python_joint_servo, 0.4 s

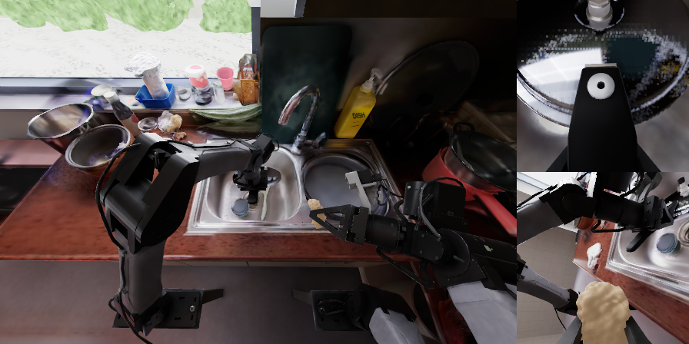R joints -15 45 36 -55 -67 3, 182 -132 401, 39 85 -35, 24 -46 -85, 31. L joints -33 124 85 -42 0 -33, 364 14 186, 13 -8 -99, -2 -100 8, 45. Camera 55 -3 760, 55 1 -83, 1 -100 0
right.servo_j([-0.257, 0.785, 0.632, -0.958, -1.162, 0.057])
right.gripper.move(0.031)
left.servo_j([-0.585, 2.168, 1.487, -0.725, 0.002, -0.575])
left.gripper.move(0.045)

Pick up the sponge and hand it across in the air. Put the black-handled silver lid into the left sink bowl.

right.servo_j([-0.257, 0.787, 0.632, -0.955, -1.165, 0.057])
right.gripper.move(0.000)
left.servo_j([-0.578, 2.233, 1.453, -0.723, 0.009, -0.577])
left.gripper.move(0.000)
